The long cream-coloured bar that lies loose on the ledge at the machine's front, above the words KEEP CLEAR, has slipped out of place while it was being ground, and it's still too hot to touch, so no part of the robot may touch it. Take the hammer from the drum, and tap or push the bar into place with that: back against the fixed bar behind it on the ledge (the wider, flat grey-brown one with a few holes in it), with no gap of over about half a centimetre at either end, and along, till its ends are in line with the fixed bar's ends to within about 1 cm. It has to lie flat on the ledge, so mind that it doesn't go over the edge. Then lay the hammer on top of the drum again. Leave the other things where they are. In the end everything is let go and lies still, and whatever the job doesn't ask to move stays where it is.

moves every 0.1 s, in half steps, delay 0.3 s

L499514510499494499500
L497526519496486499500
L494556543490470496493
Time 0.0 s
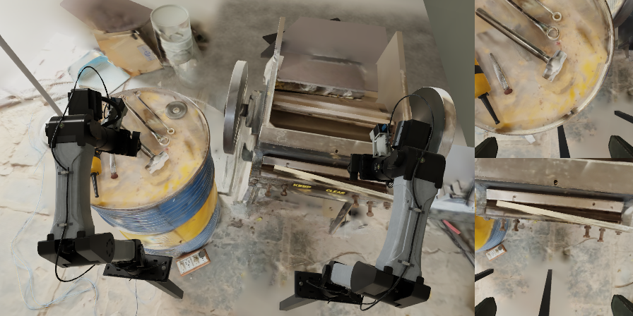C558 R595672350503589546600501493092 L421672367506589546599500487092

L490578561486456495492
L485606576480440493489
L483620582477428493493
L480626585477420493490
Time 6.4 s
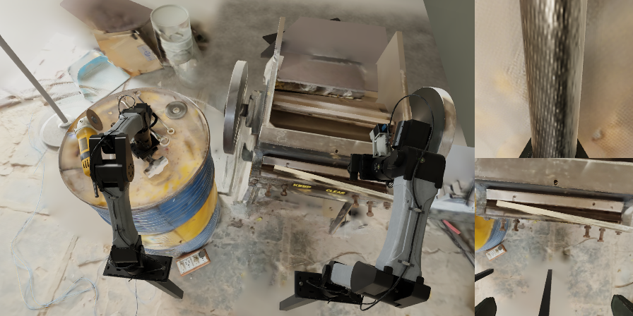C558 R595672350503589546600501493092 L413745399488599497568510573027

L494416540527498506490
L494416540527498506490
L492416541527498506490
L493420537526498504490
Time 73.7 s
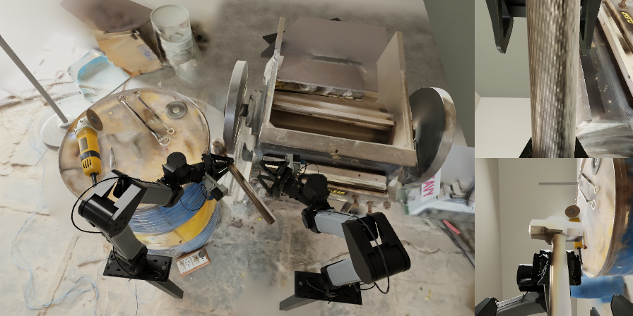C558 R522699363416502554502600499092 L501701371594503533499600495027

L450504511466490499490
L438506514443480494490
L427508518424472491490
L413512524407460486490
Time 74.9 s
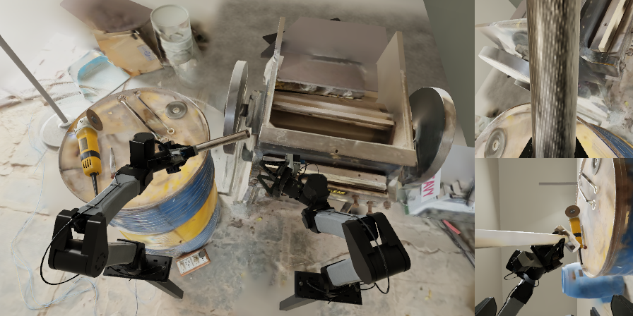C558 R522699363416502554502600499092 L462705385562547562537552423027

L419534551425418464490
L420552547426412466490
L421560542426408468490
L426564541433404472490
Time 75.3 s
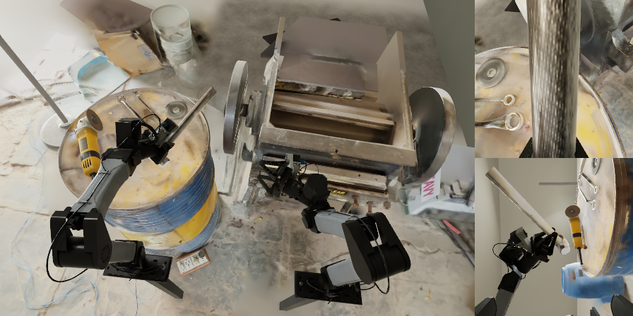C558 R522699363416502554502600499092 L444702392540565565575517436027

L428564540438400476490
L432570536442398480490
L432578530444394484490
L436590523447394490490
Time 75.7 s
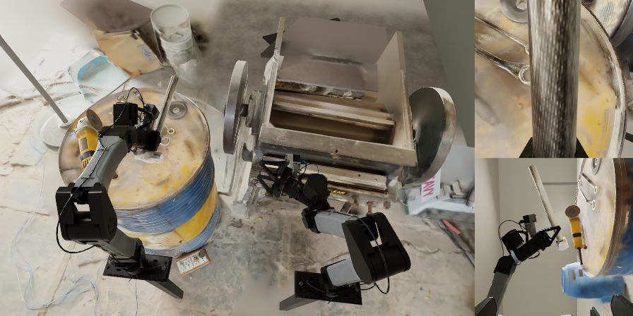C558 R522699363416502554502600499092 L431708398518583552597492478027

L438600514449394497490
L446606506455406502490
L453608498459416506490
L461602489465436509490
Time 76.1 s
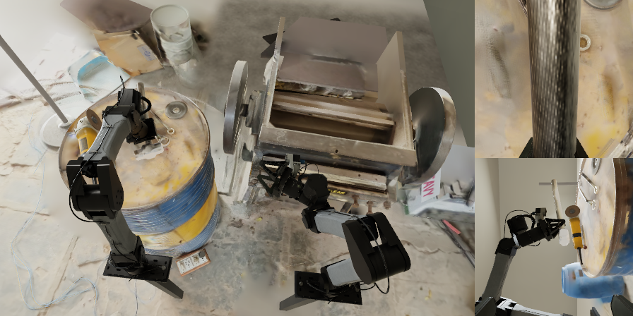C558 R522699363416502554502600499092 L422714404502594535594486532027

L468598482469454510490
L473592476475472510490
L477588474478484510490
L479586470478492510490
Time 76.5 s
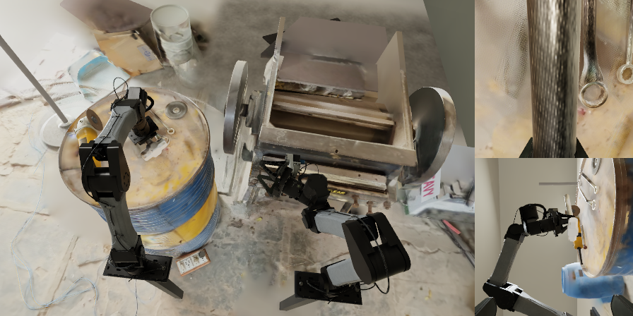C558 R522699363416502554502600499092 L417726408492597521574492566027

L481594456472494510490
L482606443467496510490
L481612440465496509490
L483610439465498509490
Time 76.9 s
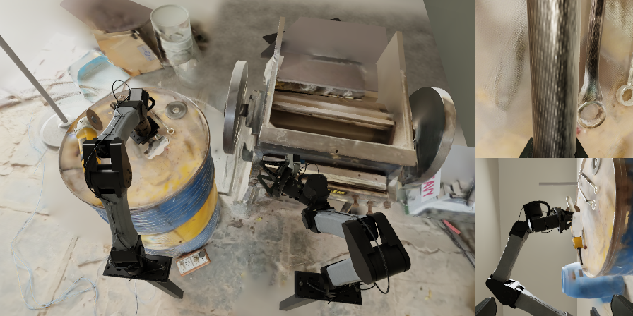C558 R522699363416502554502600499092 L416729412490597524569489572027

L483604439467498510490
L481590440468498509490
L481580440468498509490
L481574440469498510490
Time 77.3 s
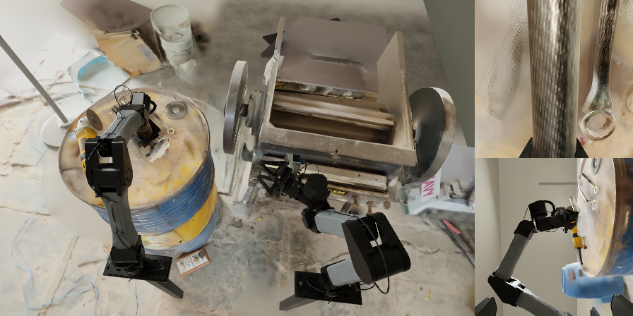C558 R522699363416502554502600499092 L416734412490597523568490572027

L483574441469498510490
L484574440469498510490
L484572440468498509490
L486564447471500509490
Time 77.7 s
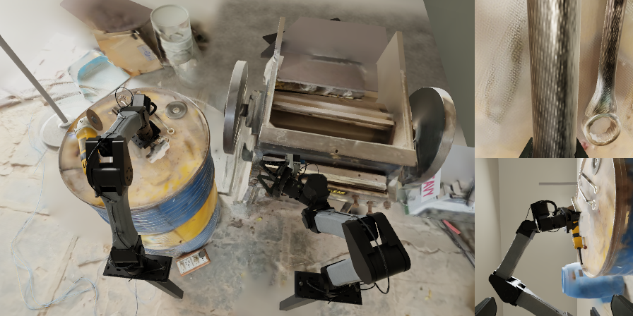C558 R522699363416502554502600499092 L416736412490597523568490572027

L490544461479500505490
L493516481490500505490
L497500492
L500500494
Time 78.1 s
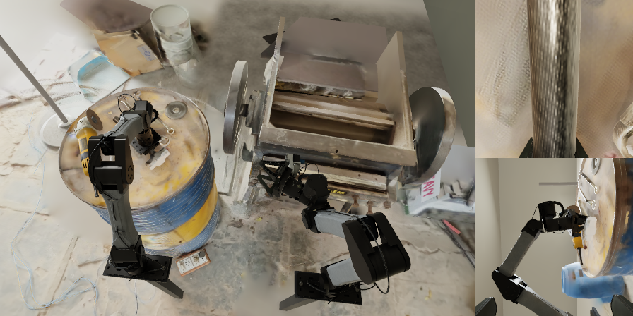C558 R522699363416502554502600499092 L414744407487598513568499573027

L500500497
L500498497
hold
L501500499500500500533
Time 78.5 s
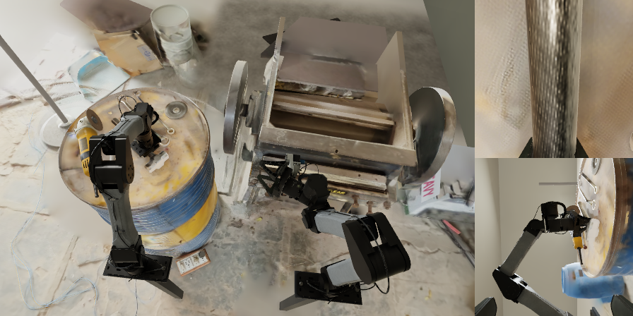C558 R522699363416502554502600499092 L413745405486598510568502574027

L501500499500500500533
L501500499499500499526
L507510495497500494500
L510518492495502493500
L508518491495502493500
L509500490494502495500
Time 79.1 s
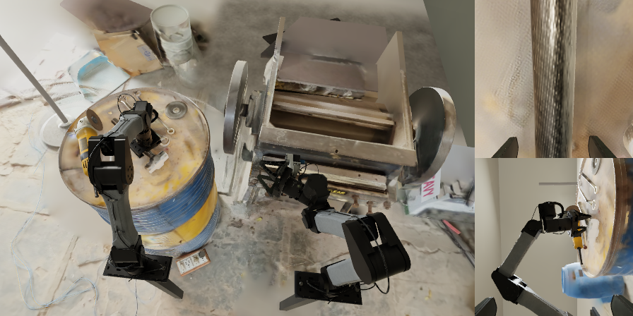C558 R522699363416502554502600499092 L412743406483598513567502574059

L509482490494502495500
L510438495
L510394507
L509376514510500498500
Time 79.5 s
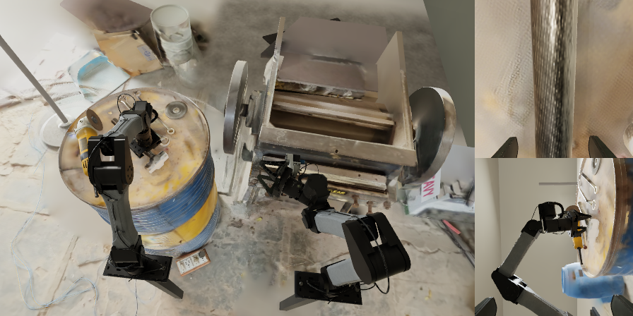C558 R522699363416502554502600499092 L413743405484598510567503574059

L509374517514500499500
L511406515511500499500
L510436509507502498500
L510470507
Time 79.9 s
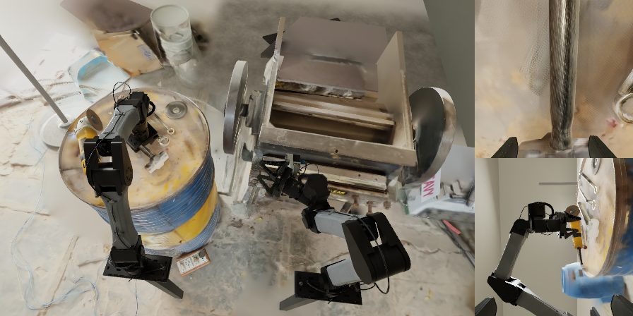C558 R522699363416502554502600499092 L413731403485599506567506574059

L510486507
L512494505
L512494505
L512496505
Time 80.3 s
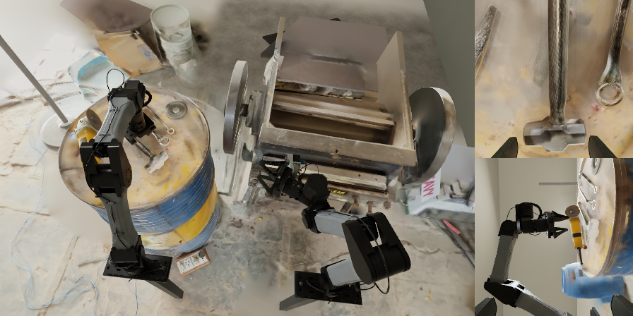C558 R522699363416502554502600499092 L413718404485598510567503574059

L512496505
L507496504
L506498503
L504498501
L504500501
hold
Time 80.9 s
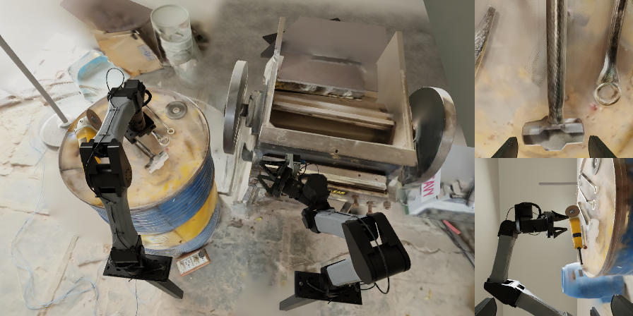C558 R522699363416502554502600499092 L413717405485598511568502574059

hold
hold
hold
hold
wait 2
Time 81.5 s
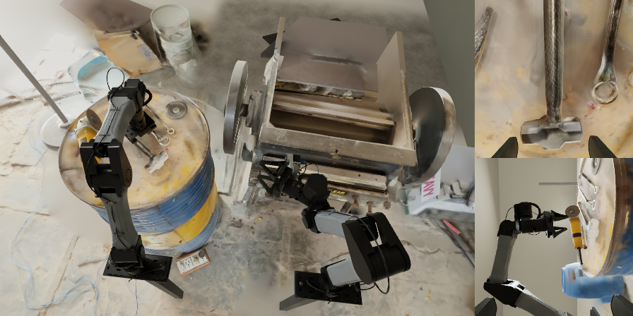C558 R522699363416502554502600499092 L414717405486598511568501573059

hold
hold
hold
hold
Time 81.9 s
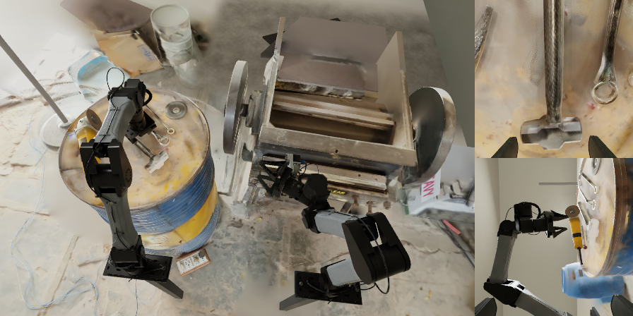C558 R522699363416502554502600499092 L414717405486598511568501574059

done
